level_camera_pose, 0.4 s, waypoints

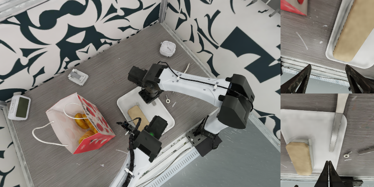R 43 649 197, 0 100 0, 80 0 61, 2. L 0 651 -15, -8 100 3, 65 3 76, 83. Camera 747, -1 95 32, 100 1 0
R511662299500600500580500561002 L500663246492600503565503576083

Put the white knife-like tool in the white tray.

R506671315497600505586500551030 L492659230493600501537502593084
